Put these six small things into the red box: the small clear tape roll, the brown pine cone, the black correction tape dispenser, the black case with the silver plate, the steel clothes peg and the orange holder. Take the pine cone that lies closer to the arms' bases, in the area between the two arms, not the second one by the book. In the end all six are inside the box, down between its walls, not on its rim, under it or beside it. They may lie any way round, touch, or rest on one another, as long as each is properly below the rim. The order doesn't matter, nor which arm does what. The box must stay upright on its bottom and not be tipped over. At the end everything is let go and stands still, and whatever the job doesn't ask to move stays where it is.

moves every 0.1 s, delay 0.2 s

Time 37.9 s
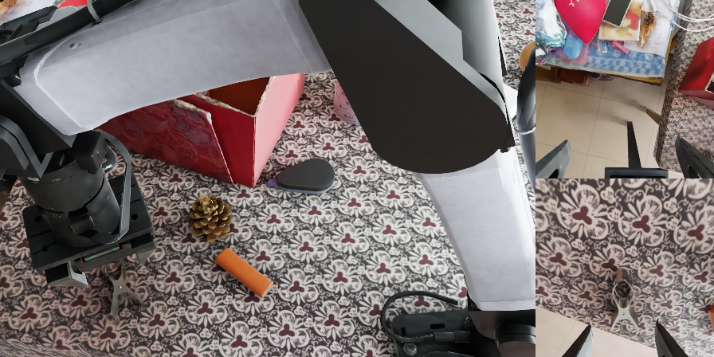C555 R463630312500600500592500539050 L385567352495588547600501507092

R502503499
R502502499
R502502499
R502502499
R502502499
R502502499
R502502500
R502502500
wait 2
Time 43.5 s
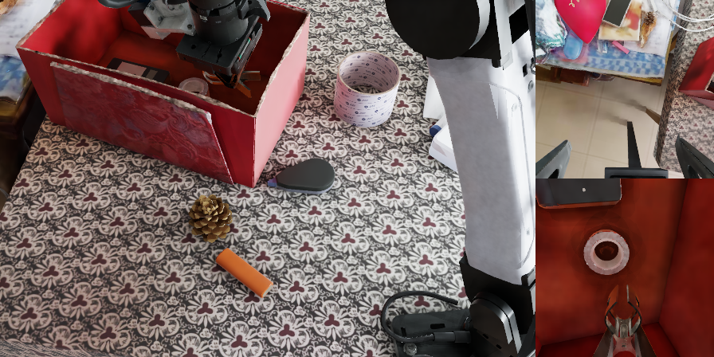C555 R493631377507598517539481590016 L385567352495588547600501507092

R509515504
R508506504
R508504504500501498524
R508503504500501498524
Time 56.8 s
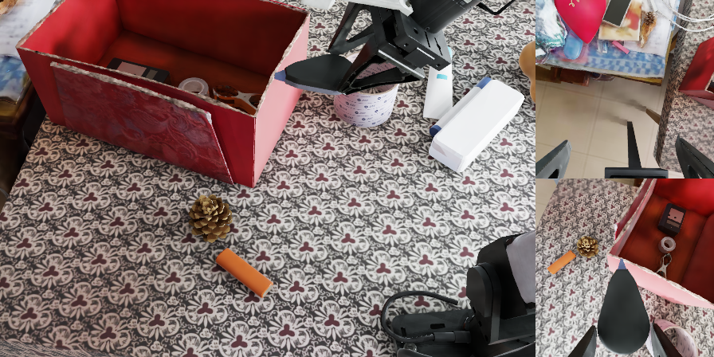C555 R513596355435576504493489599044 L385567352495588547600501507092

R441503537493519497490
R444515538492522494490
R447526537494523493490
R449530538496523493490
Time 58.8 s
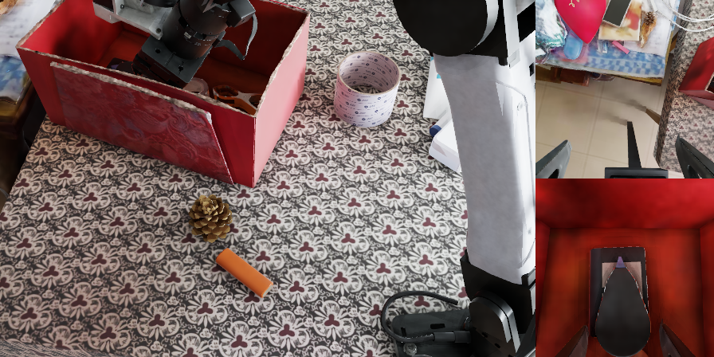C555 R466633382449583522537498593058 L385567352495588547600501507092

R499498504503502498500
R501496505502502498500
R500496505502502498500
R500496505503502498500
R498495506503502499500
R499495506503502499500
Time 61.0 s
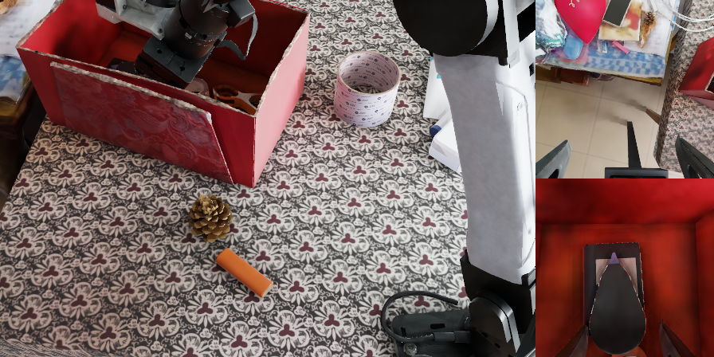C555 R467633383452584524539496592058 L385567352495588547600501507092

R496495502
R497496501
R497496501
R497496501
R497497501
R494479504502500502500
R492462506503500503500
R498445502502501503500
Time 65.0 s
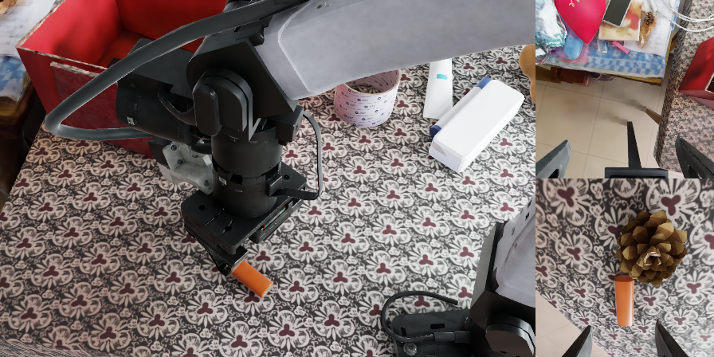C555 R496630316494599492566510575051 L385567352495588547600501507092

hold
hold
R500507499
R500511499500501500500
R501513499
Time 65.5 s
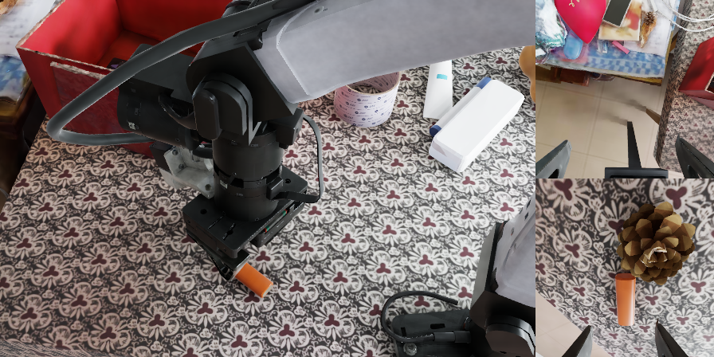C555 R496631316493599491566511575051 L385567352495588547600501507092

R501510499
R501509500
R501509499
R502509499
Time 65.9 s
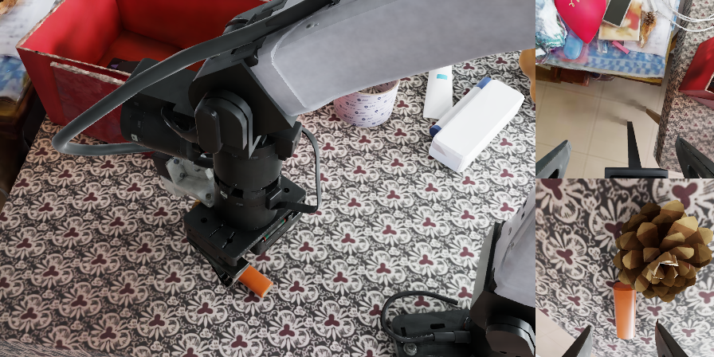C555 R495635316494599491566511574051 L385567352495588547600501507092

R502509499
R501507500
R501505500
R501502500
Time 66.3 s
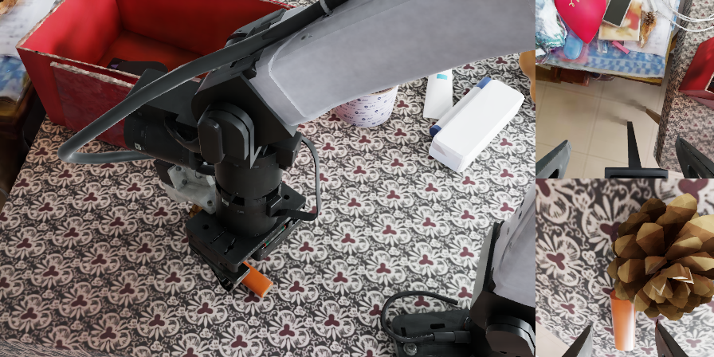C555 R496637316494599491566511574051 L385567352495588547600501507092

hold
hold
hold
R500501500500501500460
R500501500500501500460
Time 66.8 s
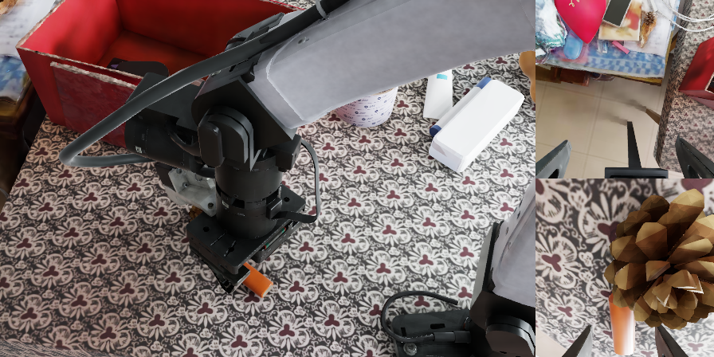C555 R496638316494599491566511574051 L385567352495588547600501507092

R500501500500500500471
R500500500500500500481
R500500500500500500481
R500500500500500500481
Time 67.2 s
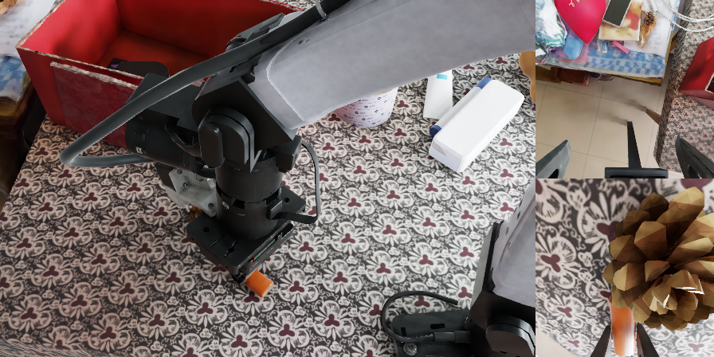C555 R496638316494599491566511574019 L385567352495588547600501507092

R496486501501499502490
R492471503502499505490
R494451504503497506490
R494433506504496509490
R493423518505494511490
R493420530506493511490
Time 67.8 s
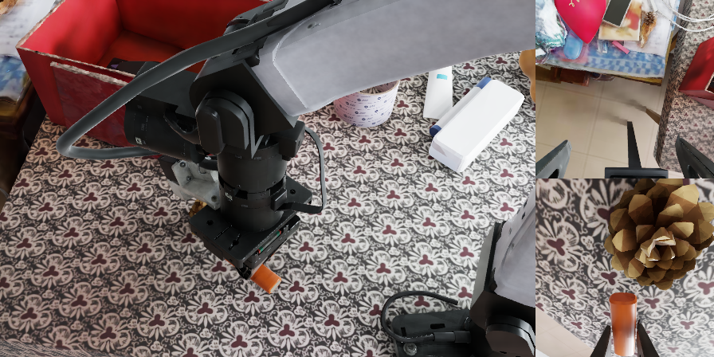C555 R498629315496599490566510575019 L385567352495588547600501507092

R491426545508491511490
R490432553509489511490
R488445562508487509490
R486458567507486505490
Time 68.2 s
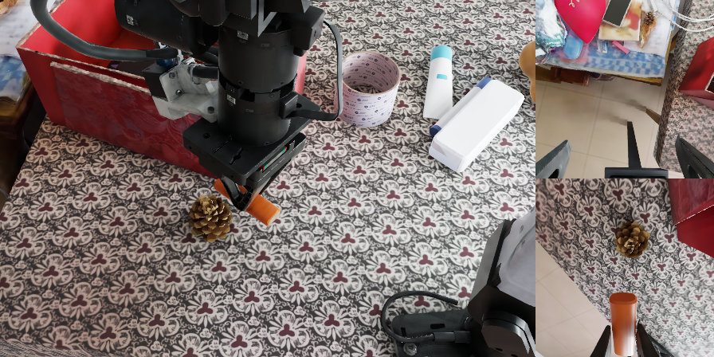C555 R496603328487599495561512578019 L385567352495588547600501507092

R484475570505485504490
R482484571504484505490
R480503566501484504490
R478518560498485503490
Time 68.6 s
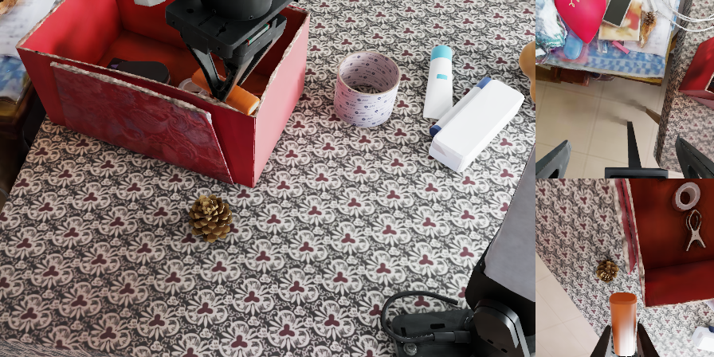C555 R490597351485599497553511584019 L385567352495588547600501507092

R475537547494486501490
R473547539492488500490
R473551529492490500490
R475552523493492500490
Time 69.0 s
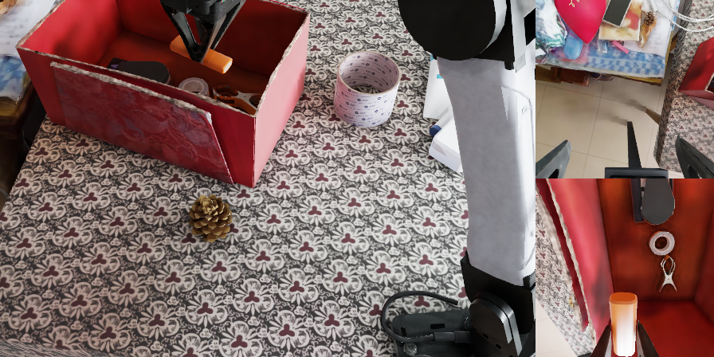C555 R483610366488599489544516588019 L385567352495588547600501507092

R483545516494494500490
R486539513496495501490
R491527510498496502490
R493519508500497502490
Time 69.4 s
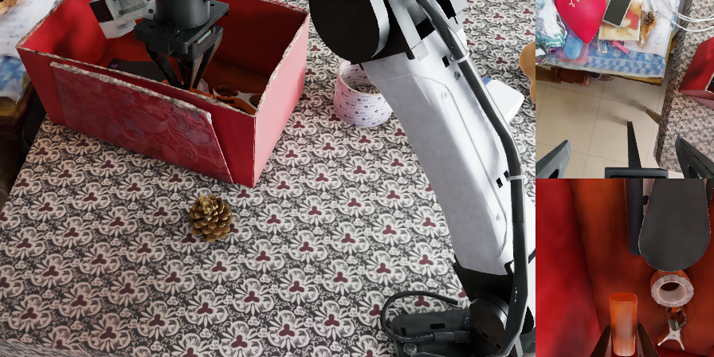C555 R477629370494597478540523589019 L385567352495588547600501507092

R495508506501498502490
R498502505
R500501504500499501518
R500501504500499501518
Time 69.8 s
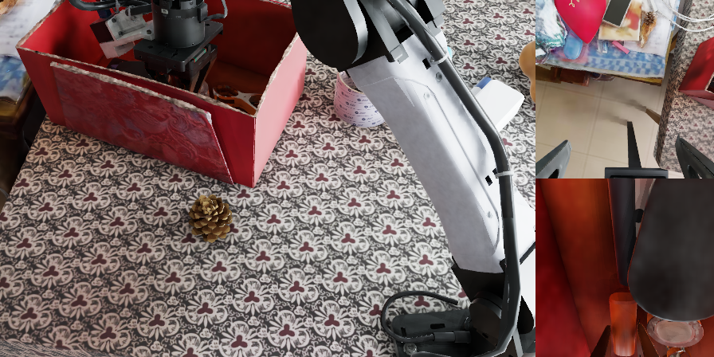C555 R476634371493597477538523589020 L385567352495588547600501507092

R500501504500499501514
R500500504
R500500505
R499500504
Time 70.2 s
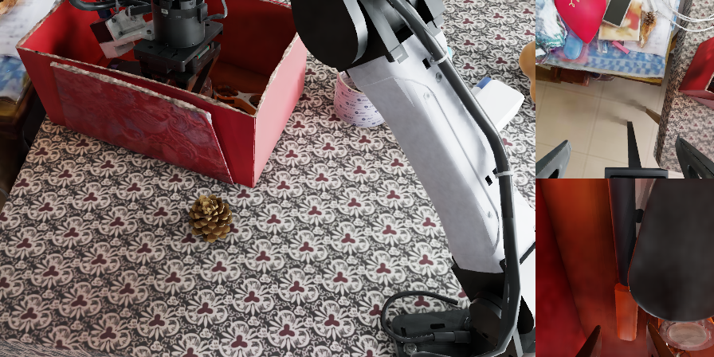C555 R476634371493597477538524589036 L385567352495588547600501507092

R498496503
R497493501501498502500
R496493502
R497493503
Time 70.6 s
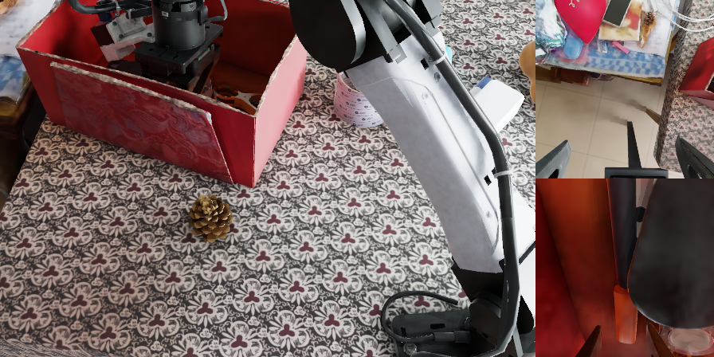C555 R476635371494597477538524589036 L385567352495588547600501507092

R497493504
R497493504
R497493504
R497493504
R497493504
R497493504
R497493504
R498494504
R498495503
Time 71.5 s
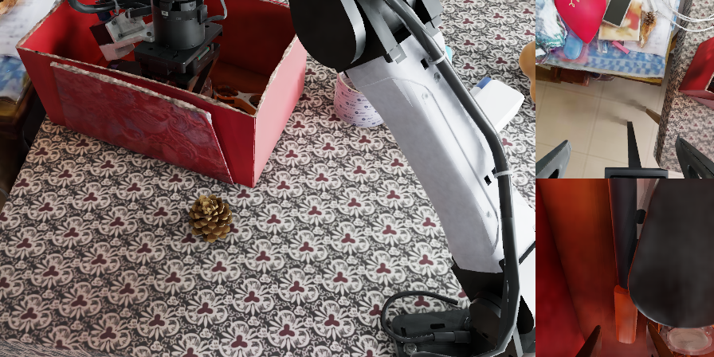C555 R476635371494597477537524590036 L385567352495588547600501507092

R498495503
R498495503
R498495503
R498495503
R498495502
R499496502
R499496502
R499496502
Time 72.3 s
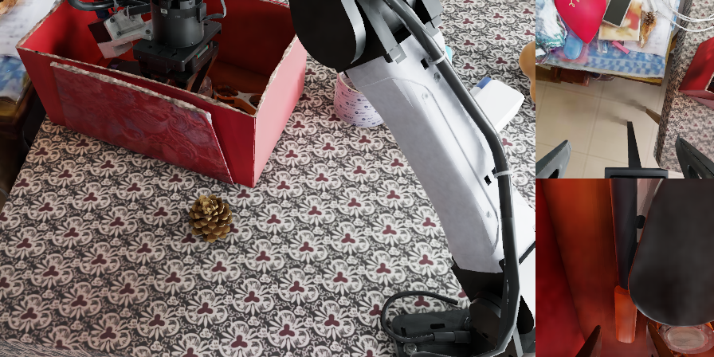C555 R475634371493597478537523590036 L385567352495588547600501507092

R499496502
R499496501
R499496501
R499496501
R499496502
R499496502
R498482503503499503500
R496469505505497506500
R501451503508492508500
R505436501510488510500
R512420495515479513500
R517414491519473514500
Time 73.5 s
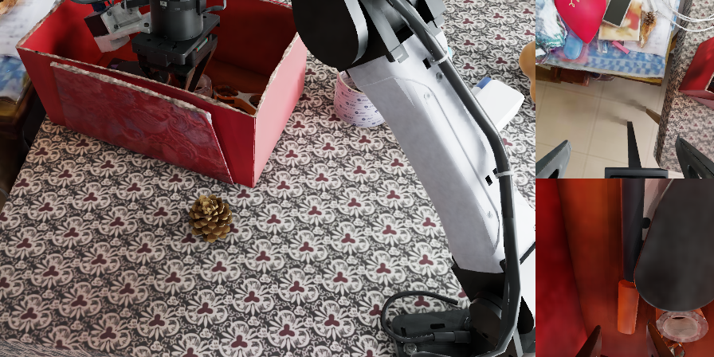C555 R476628371491597479531523592036 L385567352495588547600501507092

R521421480519465512515
R522435472519459508516
R518459460517454503529
R512475449517450499522
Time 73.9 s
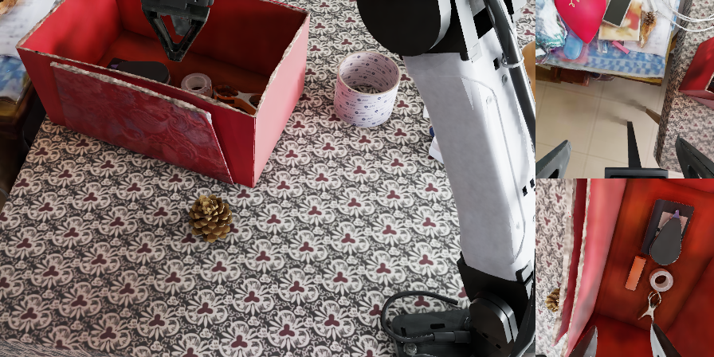C555 R480602367479598493500507600050 L385567352495588547600501507092

R507492439515447495516
R505501438515447494506
R508517445513451491500
R510528452512455490500
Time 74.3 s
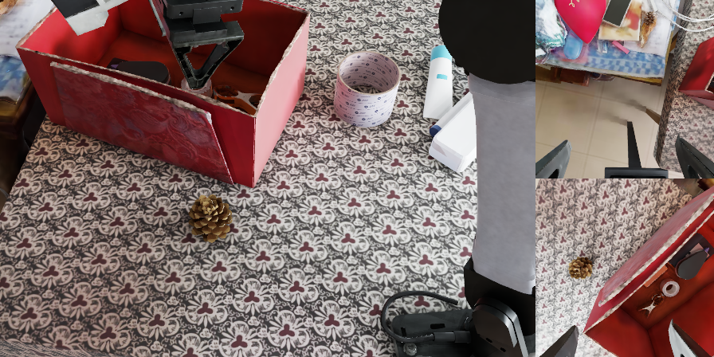C555 R481597348483598495449496586077 L385567352495588547600501507092

R514542466509463489500
R516550475507469489500
R517547487505478490500
R516540492503484492500
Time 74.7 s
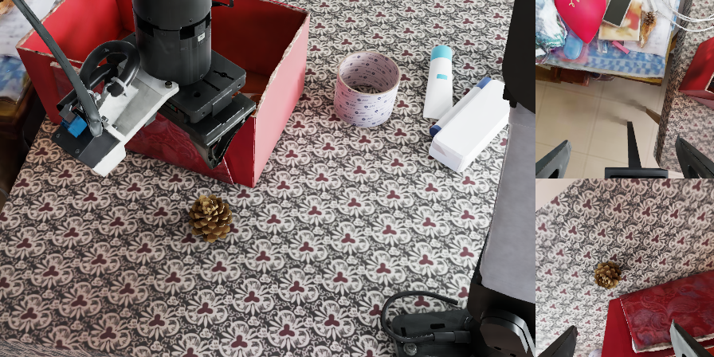C555 R481611334494600497418497557077 L385567352495588547600501507092

R512529498503490495500
R511524499502493495500
R509515499502495495500
R507510499501496496500
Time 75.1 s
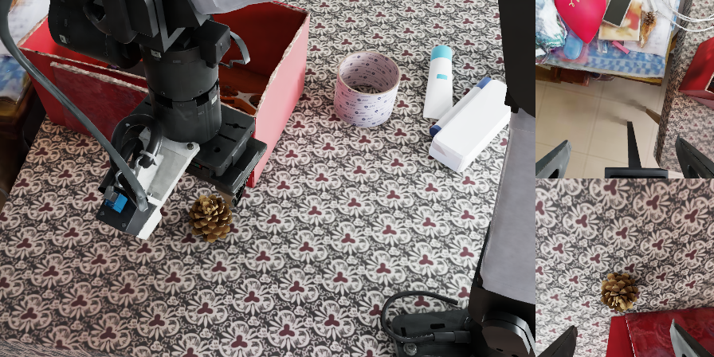C555 R484622332499600498411500546077 L385567352495588547600501507092

R506507499501498497500
R506507499501498497500
R506507499501499497500
R506506499501499497500
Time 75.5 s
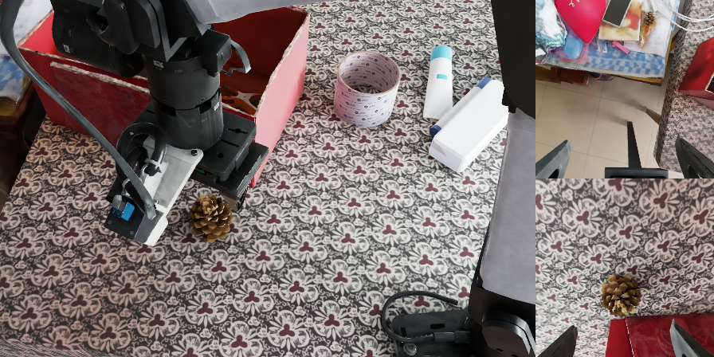C555 R484622332499600498410500544077 L385567352495588547600501507092

R506506498501499497500
R506506498501499497500
R506506499501499497500
R506506499501499497500
R506506499501499497500
R506506499501499497500
R506506499501499497500
R505505499501499497500
R503503499
R502502500
